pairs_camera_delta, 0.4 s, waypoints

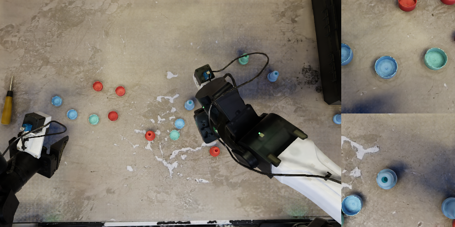R 89 -5 664, -19 -21 96, 91 -41 9, 40. L -276 55 689, 29 -51 81, 92 39 -9, 50. Camera 752, 1 -21 -98

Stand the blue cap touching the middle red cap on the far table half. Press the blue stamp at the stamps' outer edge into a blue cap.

R: position x=-30 y=-12 z=+60 rotation rx=-0.7 ry=+0.1 rz=+0.3 grip=-1 | L: position x=+7 y=-44 z=+48 rotation rx=+0.9 ry=+0.0 rz=+0.4 grip=-1
